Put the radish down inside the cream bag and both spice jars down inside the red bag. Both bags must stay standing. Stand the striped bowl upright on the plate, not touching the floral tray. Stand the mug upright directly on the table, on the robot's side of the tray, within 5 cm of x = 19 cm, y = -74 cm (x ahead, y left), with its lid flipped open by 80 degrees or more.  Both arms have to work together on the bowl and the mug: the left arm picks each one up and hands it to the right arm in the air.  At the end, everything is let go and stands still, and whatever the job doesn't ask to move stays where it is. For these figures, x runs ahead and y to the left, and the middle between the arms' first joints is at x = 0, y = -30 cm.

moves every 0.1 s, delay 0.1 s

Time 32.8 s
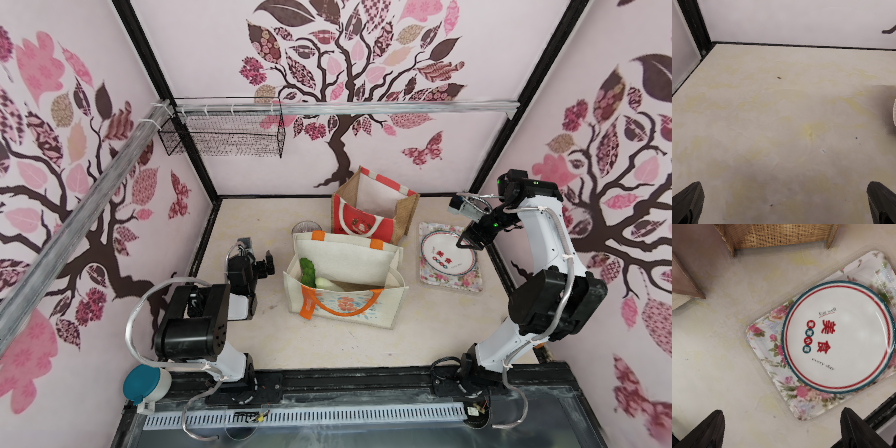C550 R598662366474594522566501575072 L430695379488537592599502513096

R560538443490489488500
R560538443490489487500
R561538445491489486500
R562539445491489485500
R559539445490491486500
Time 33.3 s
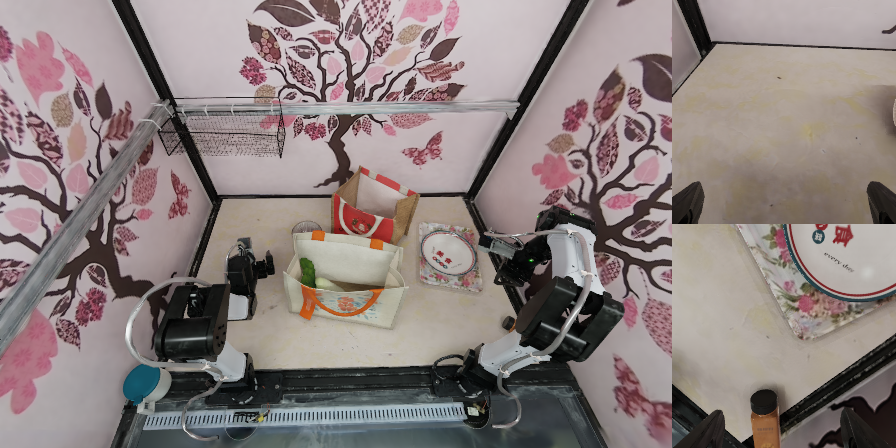C550 R623676344489599510562499578072 L430695379488537592599502513096

R556538445490492486500
R546533452491493489500
R537529457492495491500
R521520469493496496500
R509515477495498500500
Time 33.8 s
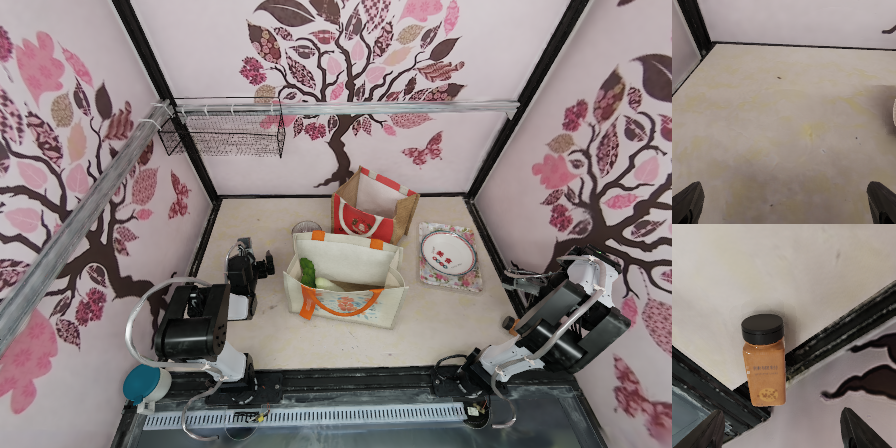C550 R643689324505600499560497580072 L430695379488537592599502513096

R501509486496499502500
R497507491497499503500
R495506493497499504500
R494505493498500504500
R493506493498500505500
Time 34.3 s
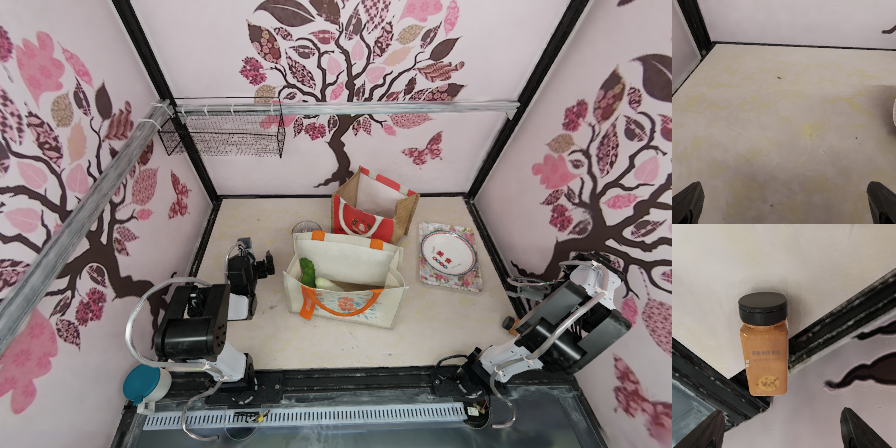C550 R646691321508600498559497581072 L430695379488537592599502513096

R493506493497500505500
R493505494498500505500
R493504496498500504500
R494504496498500504500
R495503498499500503500
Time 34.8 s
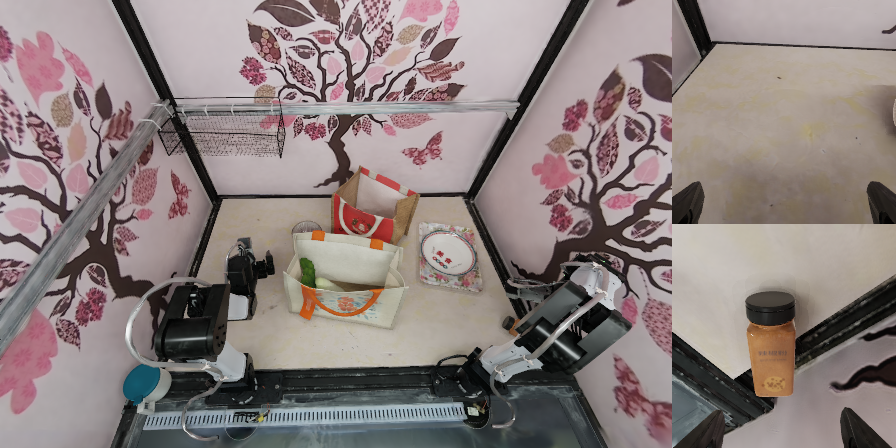C550 R645692320507600496559499581072 L430695379488537592599502513096

R497502500
R498502500
R499502501
hold
hold
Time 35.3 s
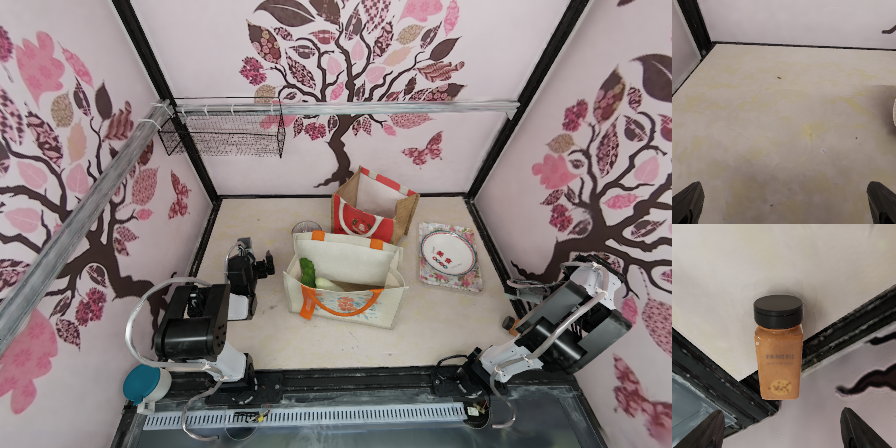C550 R644692320505600495559501581072 L430695379488537592599502513096

hold
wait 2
R502506504503500500500
R504512509505500499500
R503526510506500500500
R503534511507500500500
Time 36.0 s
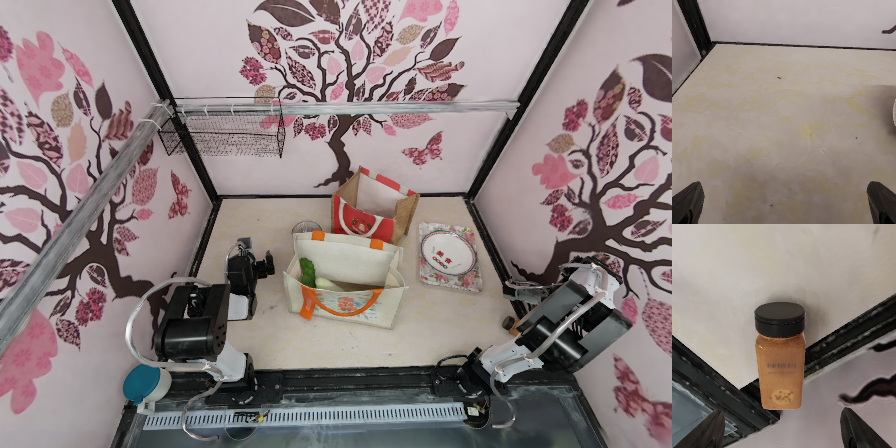C550 R643695320503600497559501581072 L430695379488537592599502513096

R504531510507500500500
R507526509506500498500
R509521509505499496500
R508519507503499496500
R507513505502499497500
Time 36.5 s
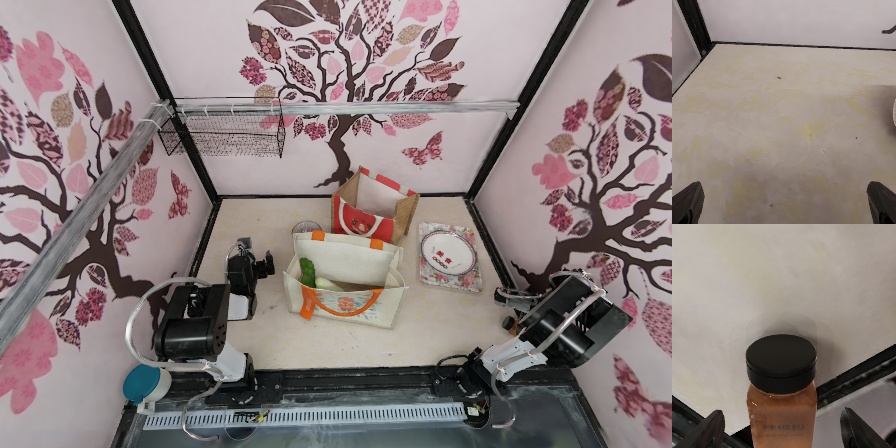C550 R642707320499600500560501580072 L430695379488537592599502513096

R507510505502500497500
R506509504502500497500
R504510503
R503510502501500499500
R504507503
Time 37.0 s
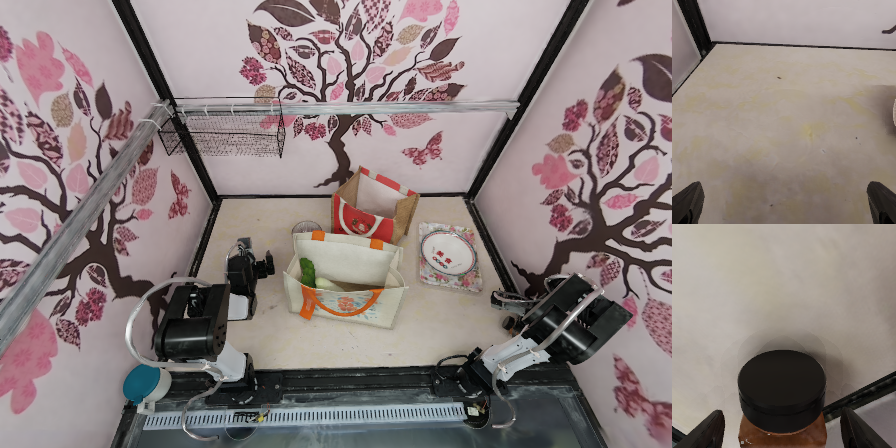C550 R642712320499600500559501580072 L430695379488537592599502513096

R503506502500500499500
R501505501500500500500
R500505501
R501503501500500499494
R502501502501500499494
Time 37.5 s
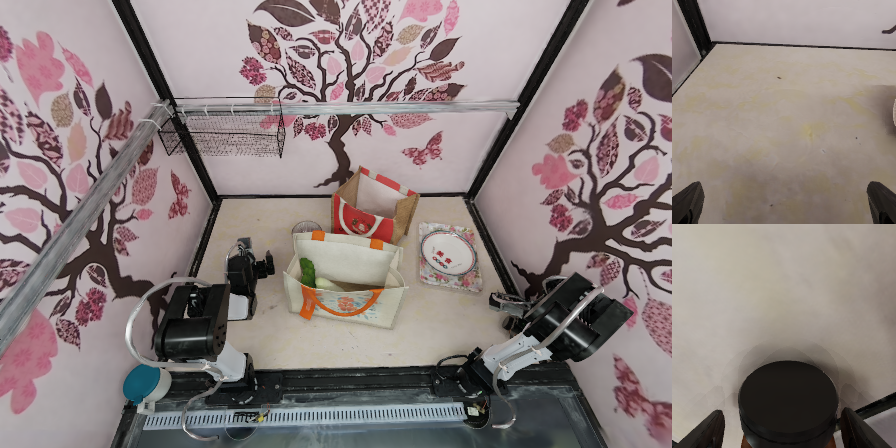C550 R641715320498600499560502580071 L430695379488537592599502513096

R503500503501500499488
R503500503501500499488
R503500503501500499488
R503500503501500498488
R503500502501500499488
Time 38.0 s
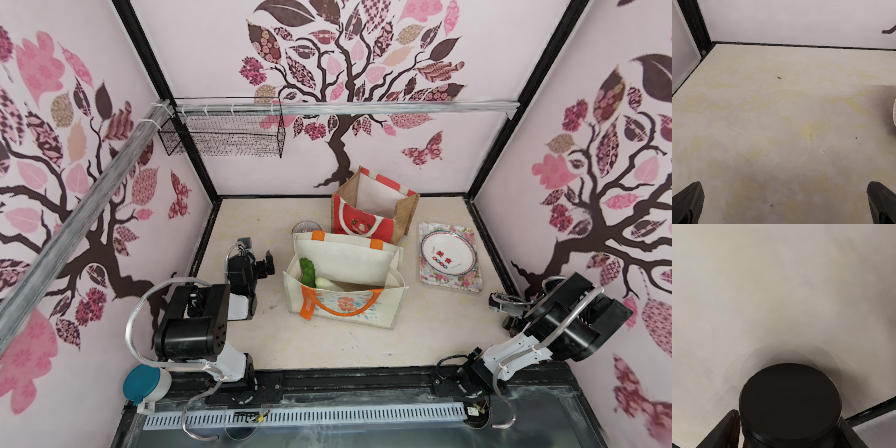C550 R641715320498600499560502580051 L430695379488537592599502513096

R502500502501500499488
R500500500500500500488
R500500500500500500488
R500500500500500500494
R500500500500500500494
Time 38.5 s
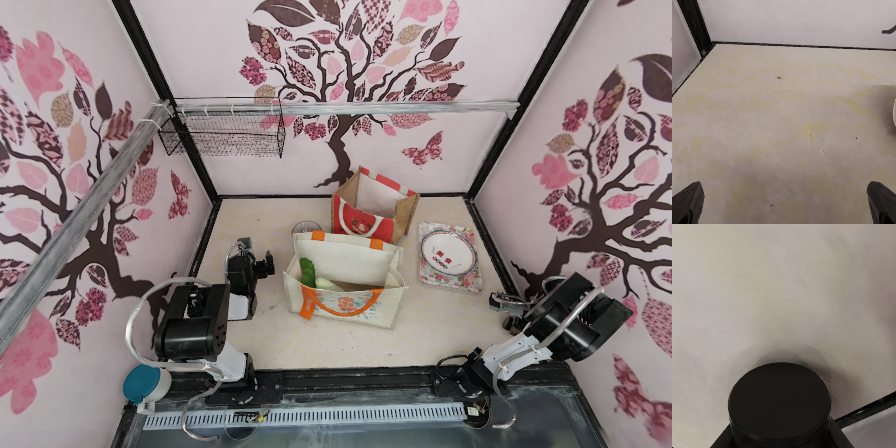C550 R642715320499600500560501580042 L430695379488537592599502513096

R500500500500500500494
R500500500500500500504
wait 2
R495493497498500502500
R490486493497500505500
R485467495497503507500
R483450500499505507500
R471438521504508507500
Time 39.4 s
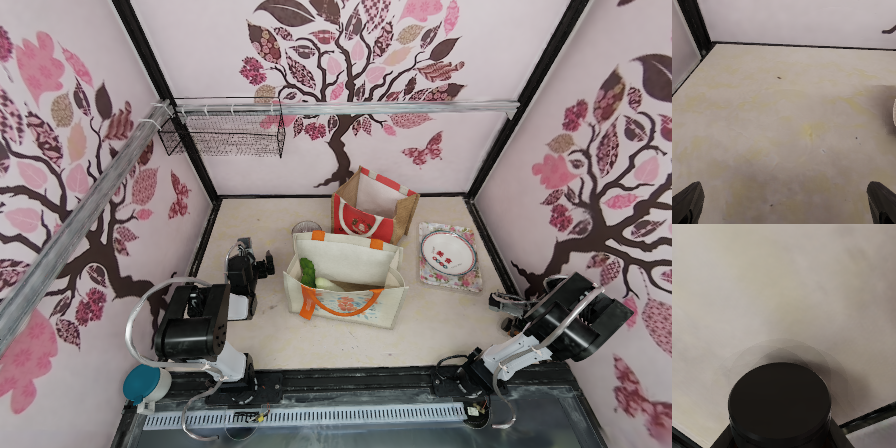C550 R639712319494600497560506580042 L430695379488537592599502513096

R454436537507510510500
R438441546507510514500
R434444547507511516500
R435445545507512516500
R436443546508513515500
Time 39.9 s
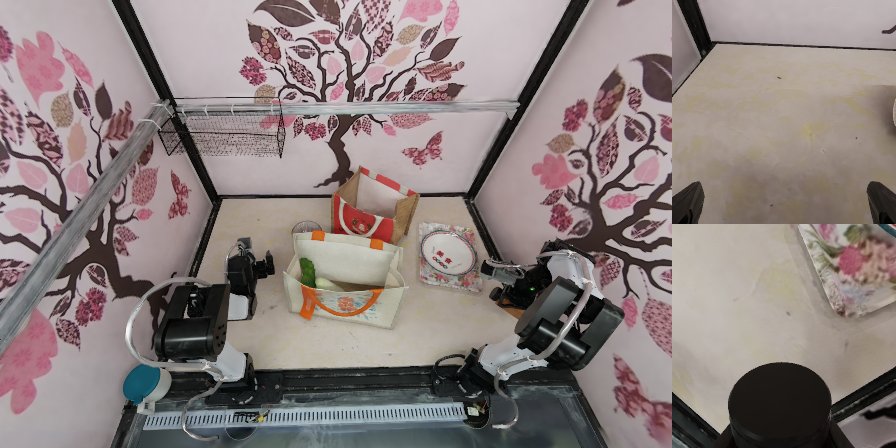C550 R624691336484599507562504578042 L430695379488537592599502513096

R436442546508512515500
R436441546509512515500
R436442546509511516500
R436445546508511517500
R436448548508510518500
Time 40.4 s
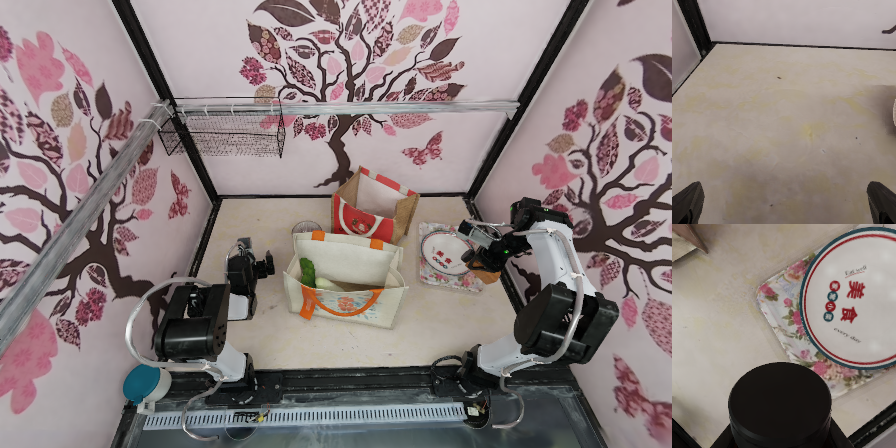C550 R600670356471594521565503576042 L430695379488537592599502513096

R436448549508510518500
R435447550509510518500
R435445552510509519500
R434445553511509520500
R433445555512508520500
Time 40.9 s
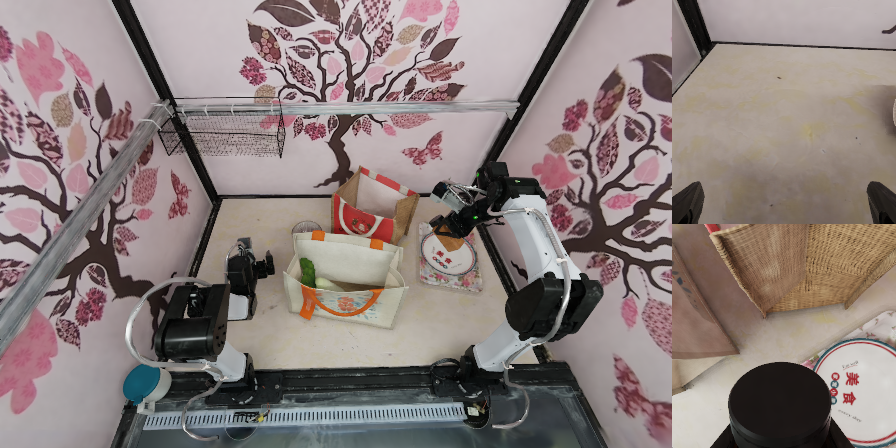C550 R574653375457585531568509572042 L430695379488537592599502513096

R431446557513508521500
R430445558514507522500
R430449558515506523500
R430451558515505523500
R433457556514505522500
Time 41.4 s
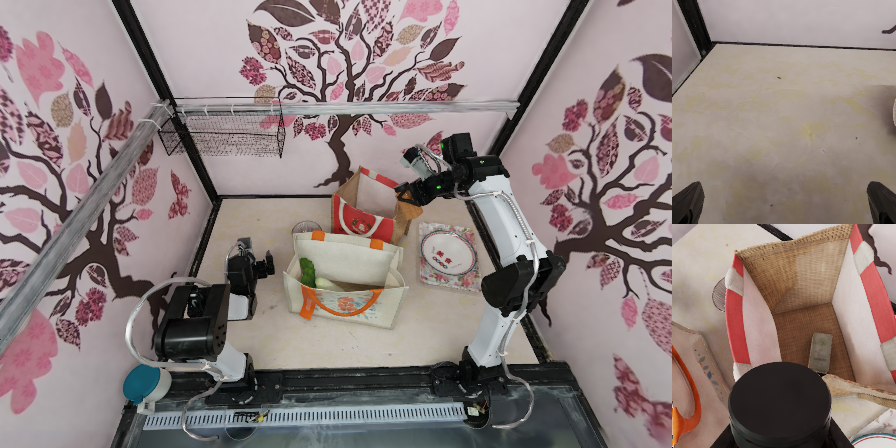C550 R547639395442570542570515570042 L430695379488537592599502513096

R435460554514504522500
R443473549513505518500
R450482545511505514500
R472505538508507502500
R492523533505509491500
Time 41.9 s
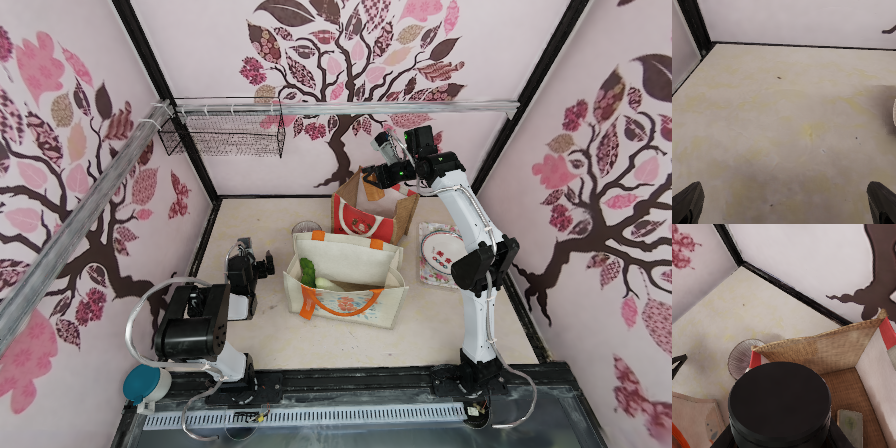C550 R524638412433557547568523569042 L430695379488537592599502513096

R508537526501511484500
R514541524501511481500
R515543519501509479500
R514544516501507477500
R515544513500506476500
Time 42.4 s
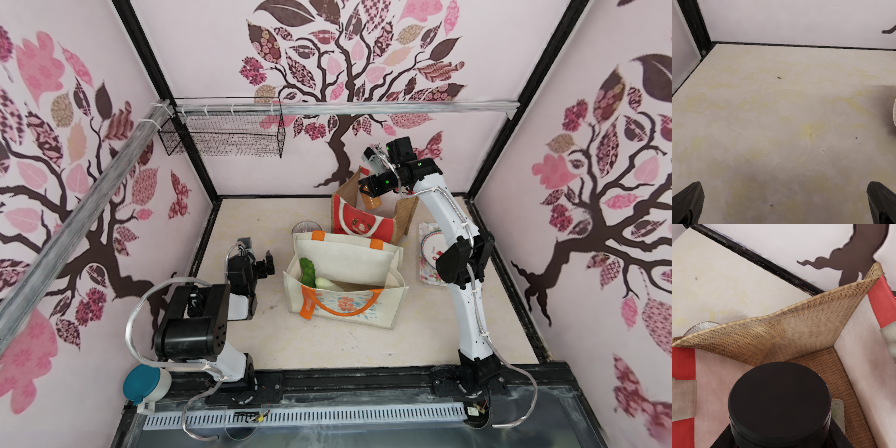C550 R526658419450572548578513561042 L430695379488537592599502513096

R516544512500505476500
R518540510500504477500
R519535508501503477500
R518530507501501478500
R517527507502500478500
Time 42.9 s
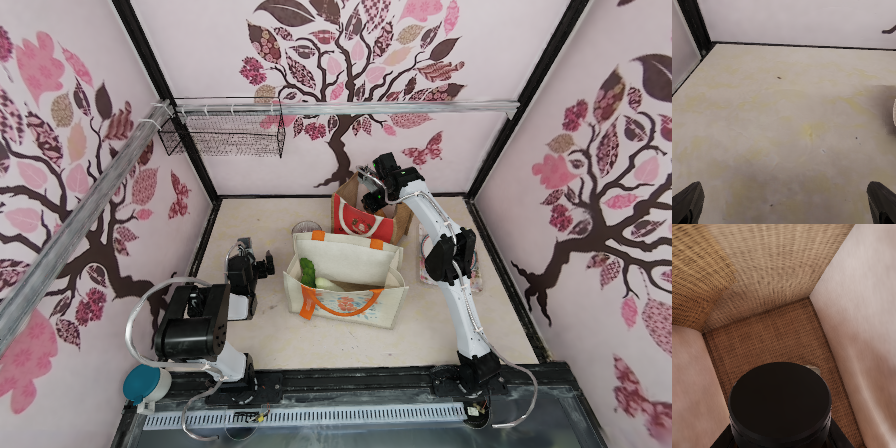C550 R532680419475588541582496558042 L430695379488537592599502513096

R515524506502499480500
R515522505501499481500
R512517505502499484500
R510514506502499487500
R506507505503499491500
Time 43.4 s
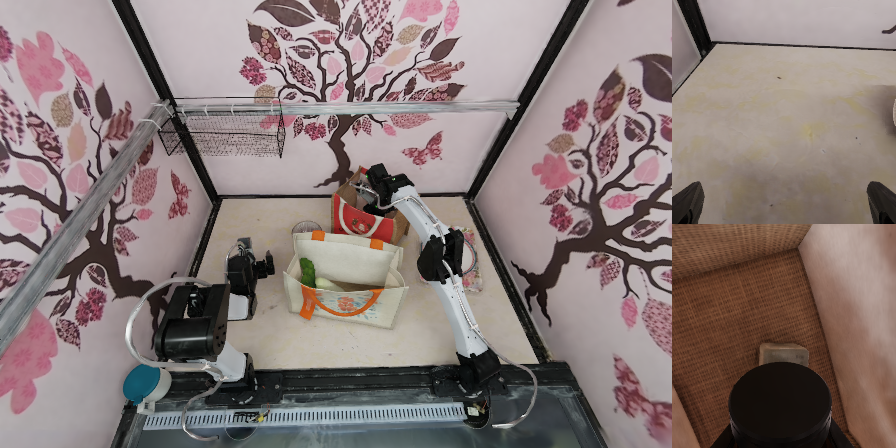C550 R537692418493593536578482560042 L430695379488537592599502513096

R503504505503499493500
R502501505503500495515
R502500505503500496515
R501499505503500496511
R500497506504500497500
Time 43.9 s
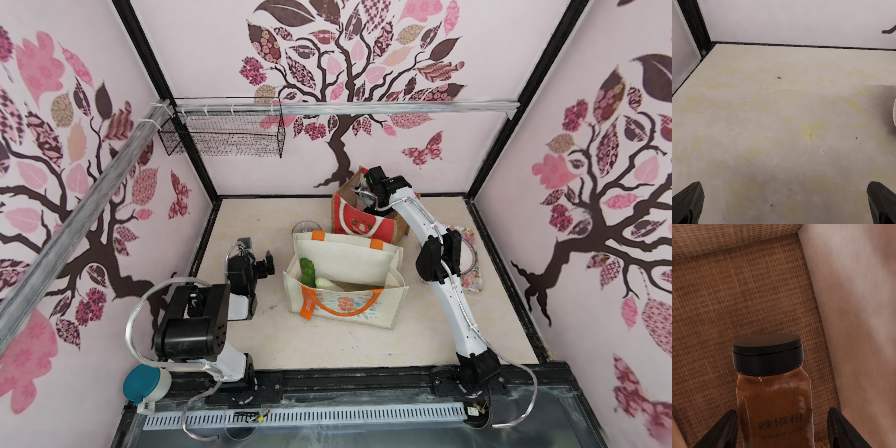C550 R538695418497594535576479561056 L430695379488537592599502513096

R499497507504500498500
R499497507504500498500
R498497506504500498500
R498497505503500499500
R498498504
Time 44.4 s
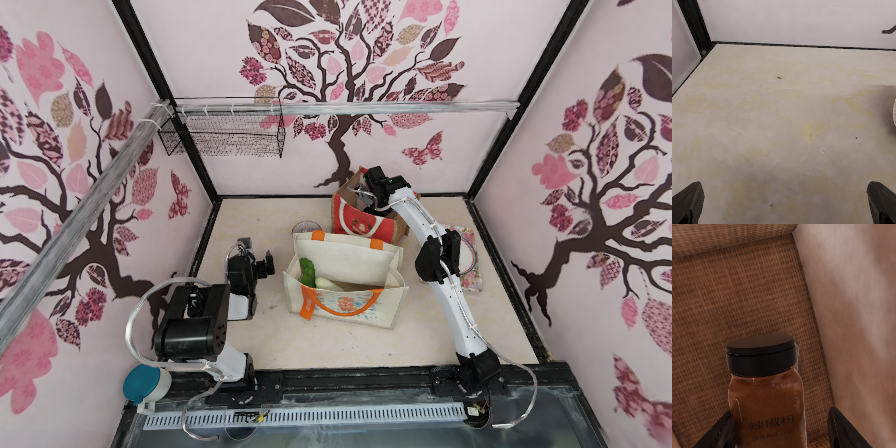C550 R539694419500593537576476561056 L430695379488537592599502513096

R499499504
R500500502
hold
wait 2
R496495501501501504500 L504510499492502499500
R491490502502501509500 L509520498485505497500
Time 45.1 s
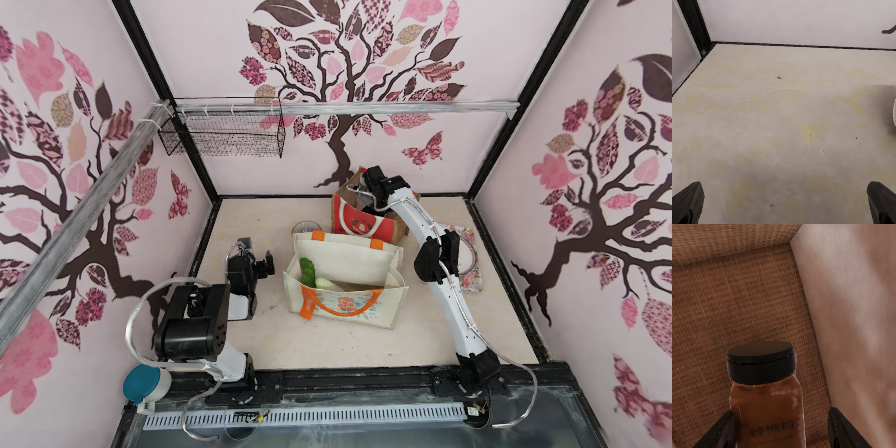C550 R538694420500592539576475560056 L430696379488537592599502513096

R483477503503501516500 L516519505476509496486
R478463503505501522500 L523513511471512494486
R474440504508501528500 L528505516468515493460
R472424504510500532500 L532506514464517492460
R472408503512499534500 L533512509460518492473
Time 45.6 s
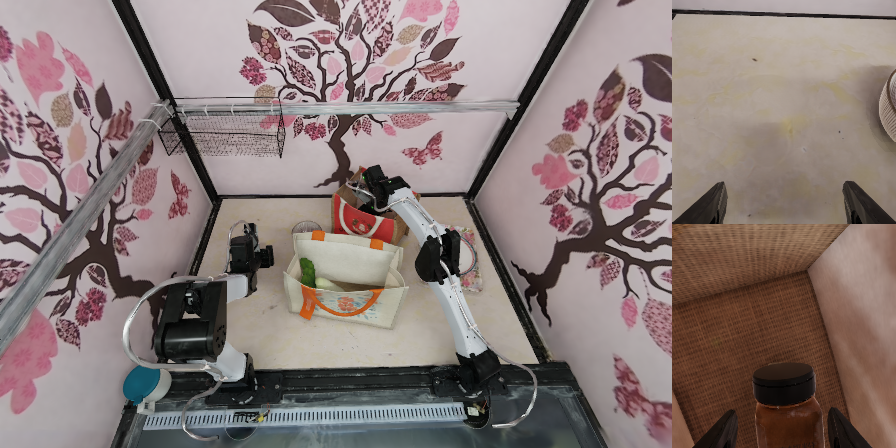C550 R532691421486590540579486560056 L435695388499557582600498503058

R474403500512498535500 L534520504456518491493
R477404495511496534500 L535520499455518491500
R479405491511495533500 L535515498456518491500
R484416488509495528500 L533510498461517491500
R489425487508495523500 L531508498465516492500
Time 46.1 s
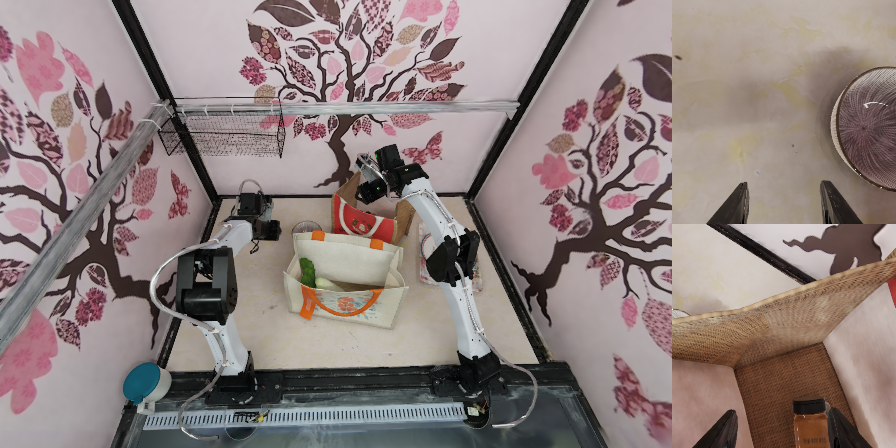C550 R524664422455574550579506562056 L446693403518583553598487486041

R494442489507496517500 L525508496472513493500
R498456490505497512500 L521507497477511494500
R500467492503498509500 L516506495484508495500
R501471493503499507500 L512504498490505496500
R501473494503499506500 L508505492492504497500
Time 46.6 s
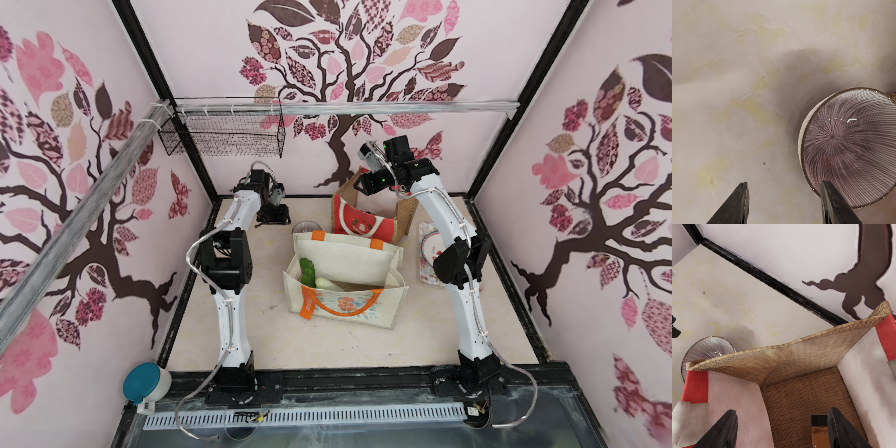C550 R521653420445565552575513564056 L453692411529590532595478477041

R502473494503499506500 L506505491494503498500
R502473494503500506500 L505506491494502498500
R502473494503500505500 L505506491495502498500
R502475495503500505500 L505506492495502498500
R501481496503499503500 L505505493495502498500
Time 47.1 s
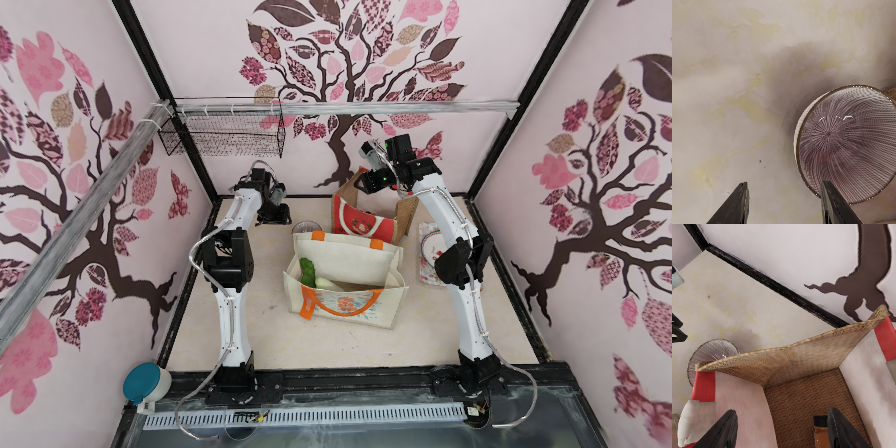C550 R522650420443563552575515564056 L454692411530591530594477477041

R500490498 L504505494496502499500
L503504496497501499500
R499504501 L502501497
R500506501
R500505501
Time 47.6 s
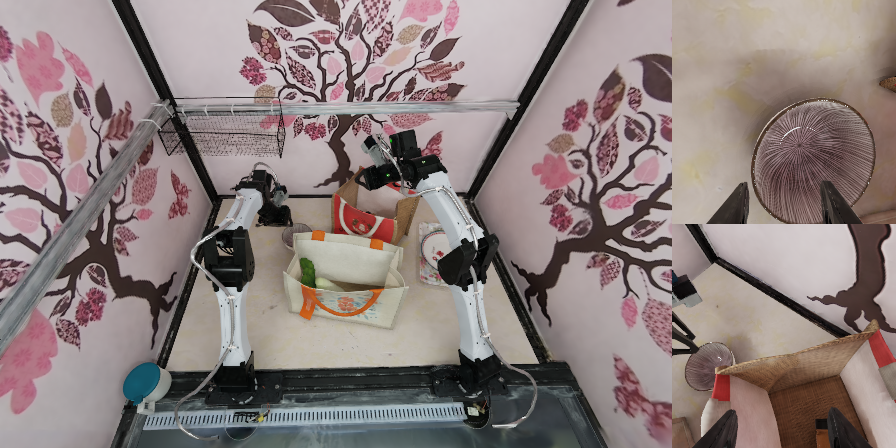C550 R522645419441560553574515565056 L455694409531592525594474477041

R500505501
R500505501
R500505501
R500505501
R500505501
